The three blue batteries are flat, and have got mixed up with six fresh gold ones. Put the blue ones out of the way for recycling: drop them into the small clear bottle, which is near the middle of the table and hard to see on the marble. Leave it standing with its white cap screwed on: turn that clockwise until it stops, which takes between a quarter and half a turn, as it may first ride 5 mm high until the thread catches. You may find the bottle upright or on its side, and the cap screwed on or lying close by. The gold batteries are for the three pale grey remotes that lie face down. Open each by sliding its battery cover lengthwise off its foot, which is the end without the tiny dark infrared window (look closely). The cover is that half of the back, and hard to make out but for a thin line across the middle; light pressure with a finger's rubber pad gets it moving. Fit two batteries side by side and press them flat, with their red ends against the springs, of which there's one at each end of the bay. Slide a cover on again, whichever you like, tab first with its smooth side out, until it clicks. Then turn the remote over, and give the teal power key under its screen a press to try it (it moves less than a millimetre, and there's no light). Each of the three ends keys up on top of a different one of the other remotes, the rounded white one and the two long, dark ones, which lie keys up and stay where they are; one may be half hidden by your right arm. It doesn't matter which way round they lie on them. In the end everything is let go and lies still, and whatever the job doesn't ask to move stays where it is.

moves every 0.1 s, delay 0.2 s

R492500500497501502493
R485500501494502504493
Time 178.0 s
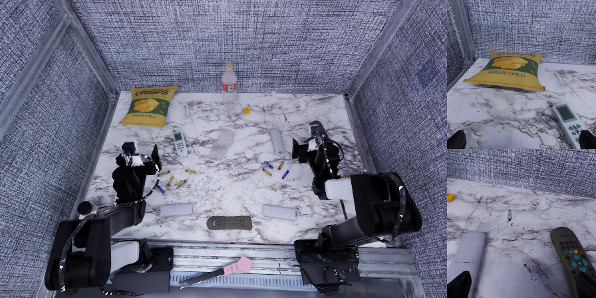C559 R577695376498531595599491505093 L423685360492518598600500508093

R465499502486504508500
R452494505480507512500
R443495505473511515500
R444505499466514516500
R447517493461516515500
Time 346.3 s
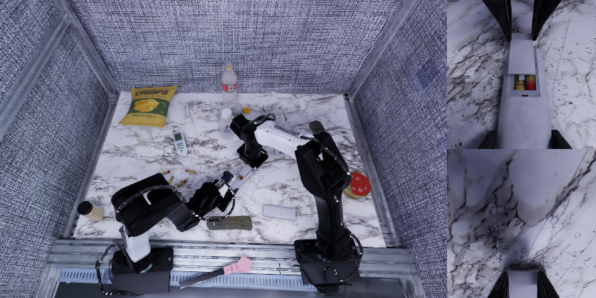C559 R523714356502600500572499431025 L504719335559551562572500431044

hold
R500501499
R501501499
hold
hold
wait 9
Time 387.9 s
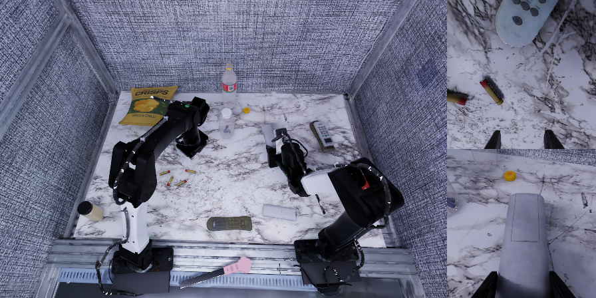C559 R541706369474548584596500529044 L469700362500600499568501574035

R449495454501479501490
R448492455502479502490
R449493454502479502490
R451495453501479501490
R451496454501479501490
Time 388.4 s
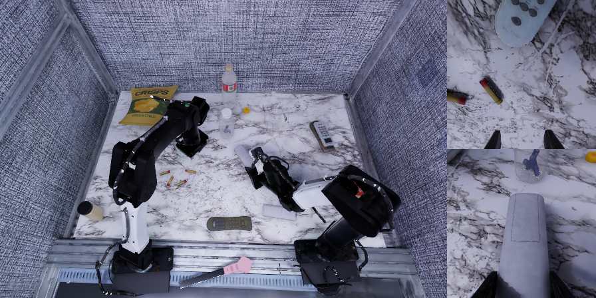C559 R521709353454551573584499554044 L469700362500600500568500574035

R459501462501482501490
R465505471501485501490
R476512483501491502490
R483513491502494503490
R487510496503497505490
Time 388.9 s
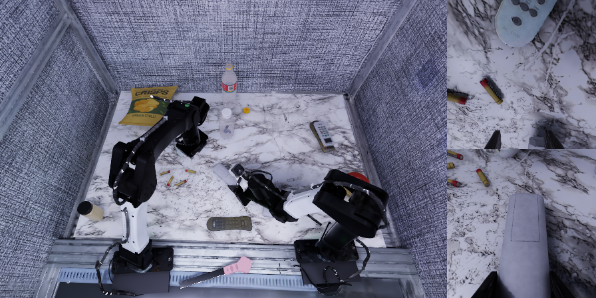C559 R504714337438554557567498574044 L469700362500600499568501574035

R489507499504498506490
R493503497503498504490
R496501496
R499501495
R499501494
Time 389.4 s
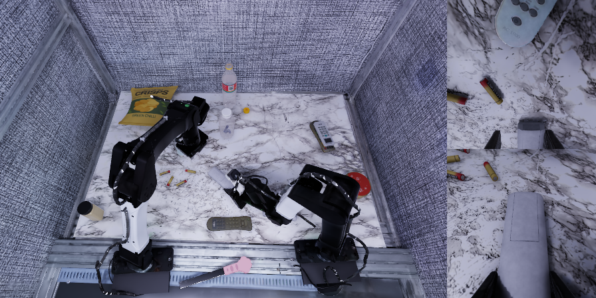C559 R501718337435549558566499575044 L469700362500600499568501574035

R499501494
R499501494
R500501496
R501501497
R502501499
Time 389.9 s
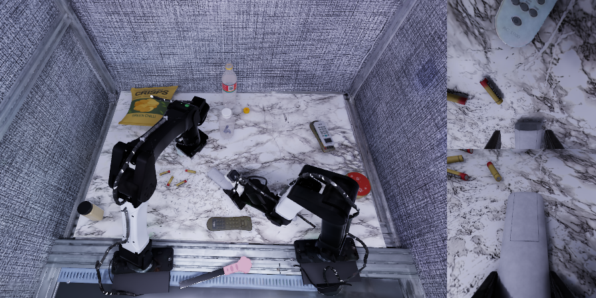C559 R500718336434549557565499576044 L469700362500600499568501574035

hold
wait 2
L506503496
L512506492
L527512481
L540518472500499500500
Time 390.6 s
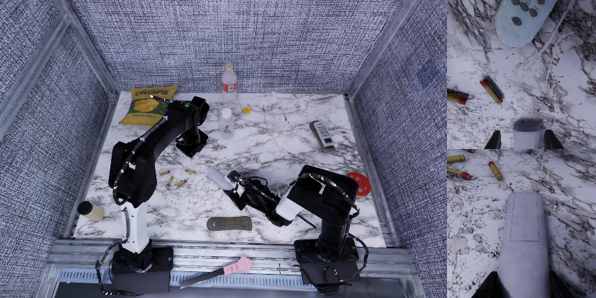C559 R500718336434549557565499576044 L469700362500600499567501574035

L550519466
L551515468503497499500
L538514479504495498500
L525515487504494498500
L514516495503495498500
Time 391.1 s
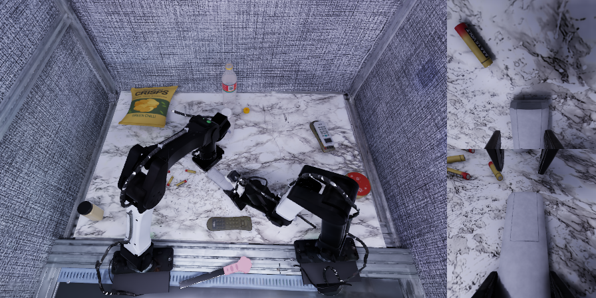C559 R500718336434549557565499576044 L484708349497600496570504572035

L507517499503496498500
L505513499502497499500
L503509498
L502506498
L501506497
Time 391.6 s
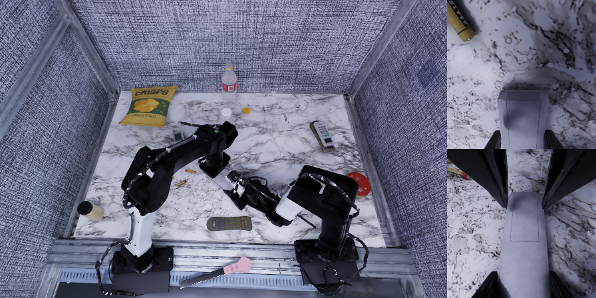C559 R500718336434549557565499576044 L489713347499600499567501575035

L501506496
L501506496
L500505496
L501503497
L501502498
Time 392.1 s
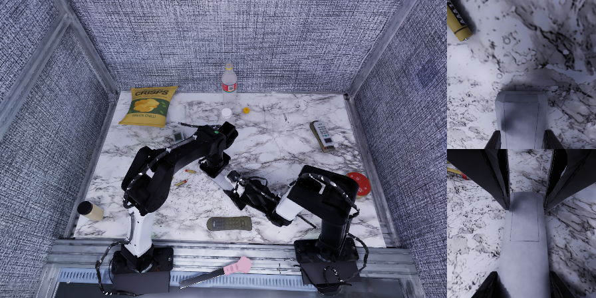C559 R500718336434549557565499576044 L489713347500600499565501576035

hold
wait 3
L500503500
L501506500500501500500
L500511497499501501500
L498514495497501502500
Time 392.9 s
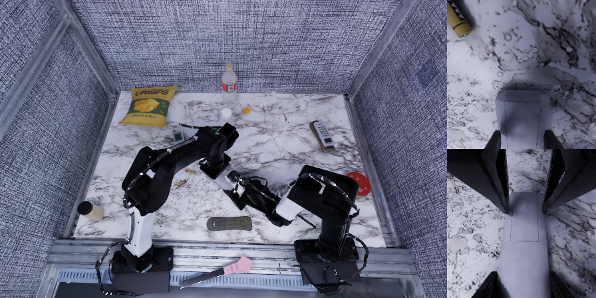C559 R500718336434549557565499576044 L489714347500600499565501576035

L496517493496501503500
L493519491495501504500
L492523488493501505500
L490527486492501506500
L490527486492501506500
L490527486492501506500
L490526486492501506500
L490526486492501506500
L490526486492501506500
L490526486492501506500
L490526486492501506500
L490526486492501506500
L490526486492501506495
L490526486492501506495
L490526486492501506495
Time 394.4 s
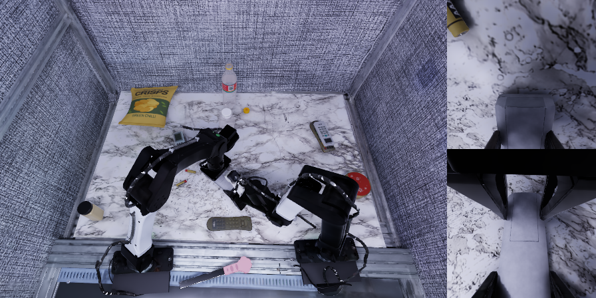C559 R500718336434549557565499576044 L489716346499600499566502575034

L490526486492501505494
L490526486492501505495
L490527486492501506494
L490527486492501506494
L490527486492501506495
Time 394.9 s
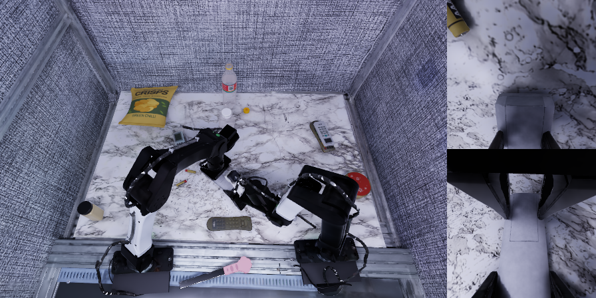C559 R500718336434549557565499576044 L489716346499600499566502575029

L490527486492501505494
L490527486492501505495
L490527486492501505495
L490527486492501505507
L490527486492501505500
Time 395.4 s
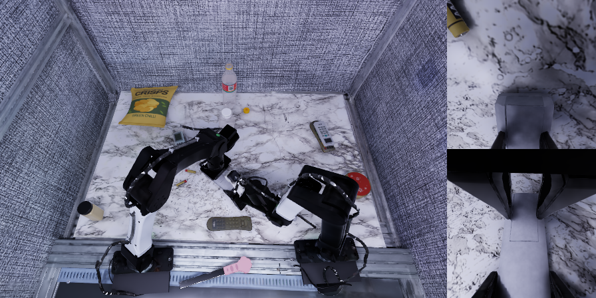C559 R500718336434549557565499576044 L489716346499600499566501575027

L490527486492501505500
L490527486492501505500
L490527486492501505500
L490527486492501505500
L490527486492501505500
L490527486492501505500
R503504498499500498490 L493521489494501504500
R505508496498500497490 L495516493496501503500
R508512494497500495490 L493507501500500503500
R511516492496500493490 L491499510504499503500
R514521490494500491490 L480498518507497507500
R516524488494500490490 L470496525511496512500
R518527487493500489490 L459495533514495516500
R521531485492500488490 L448493541517493520500
R520530486492500488490 L443492544518492522500
R519529486492500488490 L440492545519491523500
R518529487492500488490 L458493532513494516500
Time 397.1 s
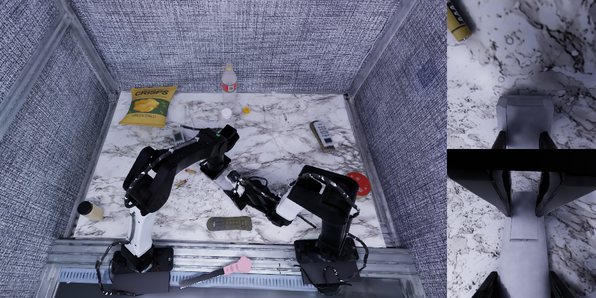C559 R501718336434549557565499576044 L487716349494600503565501576026

R518530487492500488490 L481495516508498510500
R518530487492500488490 L494496507504501505500
R517530487492500488490 L497497505502501503500
R517530487492500488490 L497498504
R517530487491500488490 L498498504
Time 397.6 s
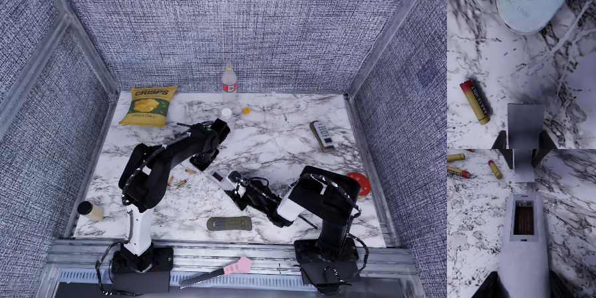C559 R501718336434549557565498576044 L474714359479597515559500581026

R517531487491500488490 L499498503
R517530487491500488490 L499498503
R517530488492500488490 L500498503
R517531488492500488490 L500498502
R517530488492500489490 L501498502
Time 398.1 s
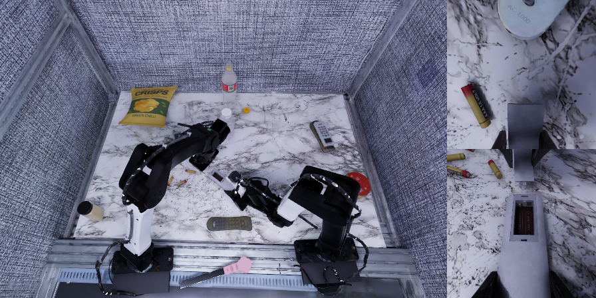C559 R501718336434549557565498576044 L473714359477596516559500581026

R517530488491501489490
R517530488491501489490
R517530488491501489490
R517530488491501489490
R517530488491501489490
